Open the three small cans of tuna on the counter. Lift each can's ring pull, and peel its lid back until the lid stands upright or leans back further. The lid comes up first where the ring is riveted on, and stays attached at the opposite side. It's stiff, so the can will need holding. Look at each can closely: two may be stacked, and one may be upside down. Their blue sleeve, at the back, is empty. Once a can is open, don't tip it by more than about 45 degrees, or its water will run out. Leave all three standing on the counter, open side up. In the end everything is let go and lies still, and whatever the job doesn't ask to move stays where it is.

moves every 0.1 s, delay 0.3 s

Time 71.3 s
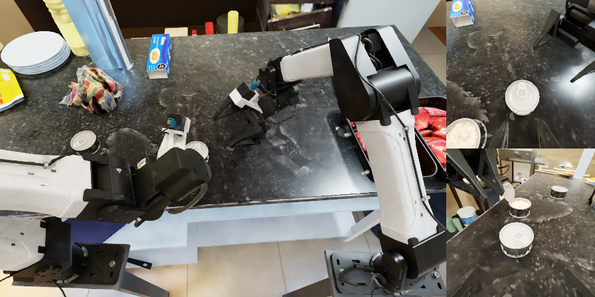C556 R497624346413528459457497590093 L479616325515558580598502480033

R499504488493499499500
R499504487493499499500
R499503487492499499500
R499503487492499498500
R500504488493499498500
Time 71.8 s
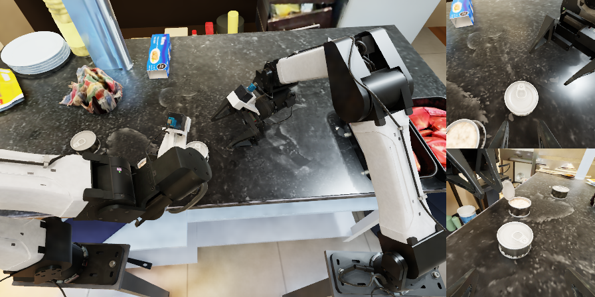C556 R496626346413527459456495590093 L479616325515558580598502480033

R501504491494499498500
R501503495496500499500
R501502498
hold
hold
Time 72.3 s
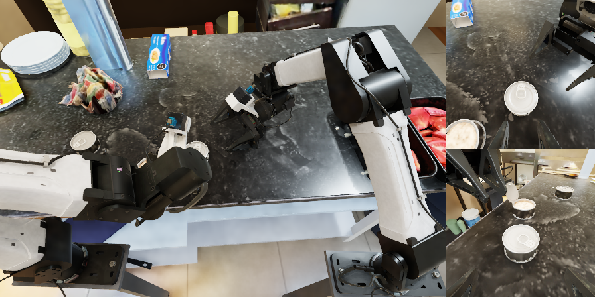C556 R496626343414526456455501589093 L479616325515558580598501480033

hold
R491506496
R483512492500502500500
R476515490
R472507495504503501500
R476495506508503502500
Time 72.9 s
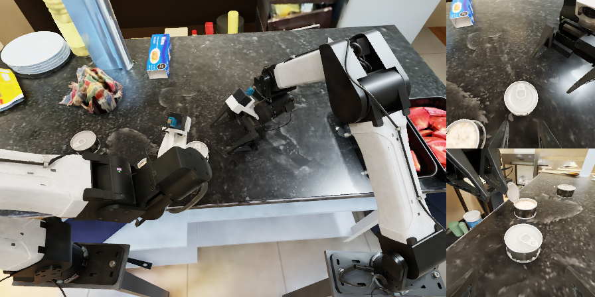C556 R495630341414525456456506589093 L479616325515558580598501480033

R478496505507503501500
R481497506506503500500
R483497505505503499500
R486497505504502499500
R487498504504502498500
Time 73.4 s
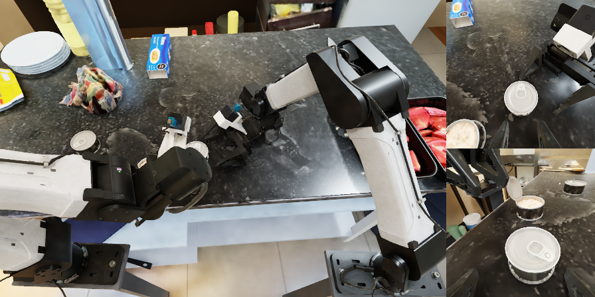C556 R488633336413523457456505590093 L479616325515558580598501480033

R489498503504502497500
R489499502504502497500
R489500501504502497500
R489500501503502497500
R491500501503502496500
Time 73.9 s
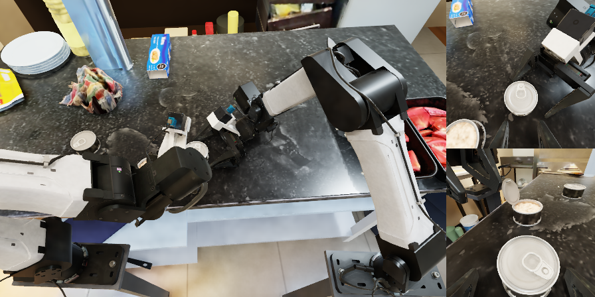C556 R484634336413522457456503590093 L479616325516558580598501480033

R493499503502503496500
R496499503502503496500
R497499504502503496500
R497499504502503496500
R498500504502503496500
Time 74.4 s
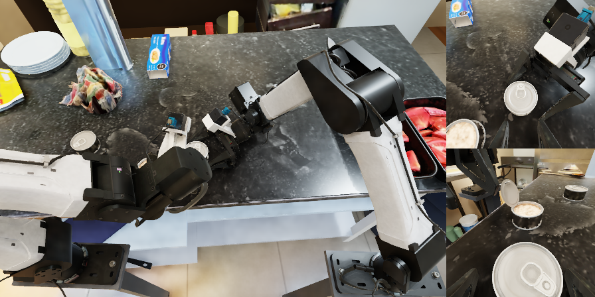C556 R482634335413522457456502590093 L479616325516558580598501480033

R498500503503502497500
R499499503502501498500
R499499503
R500498503
R500498503
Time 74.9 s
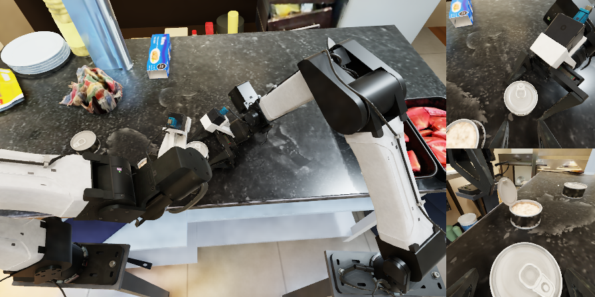C556 R481634335413525458458503590093 L479616325516558580598501480033

R500498503
R500498502
R500498502
R500498502
R500498502
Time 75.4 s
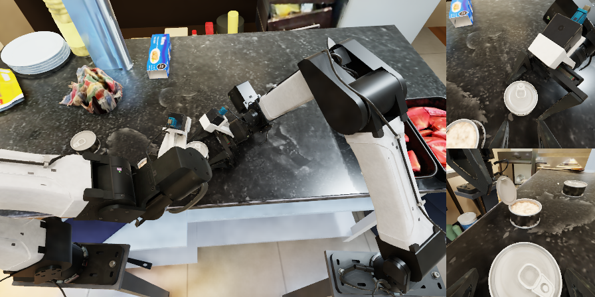C556 R481634335413525458458504591093 L479616325516558580598501480033

R499498501
R499498501502500501460
R499498501502500501460
R499498501501500501460
R499497501501500502460
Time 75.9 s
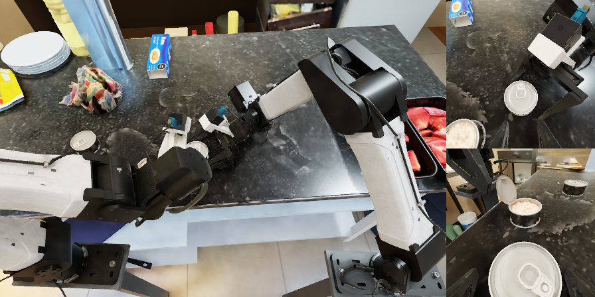C556 R481634335413526458458504591075 L479616325516558580598502480033

R500497500501500501460
R500498500500500501460
R500498500 L499494505500501500500
R500498499 L498487511500502500500
R500498499 L498499515499503499500
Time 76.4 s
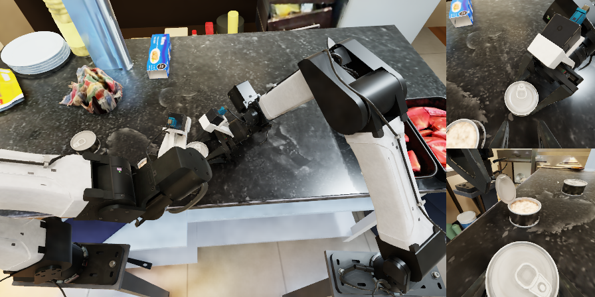C556 R481634335413526459458503591064 L479616325516558580598502480033

R500498499 L498509517500503498500
R500498499 L501514512500504498500
R500498499 L502520509499504498500
R500498499 L504518509499503496500
R500498499 L504515510500502495500
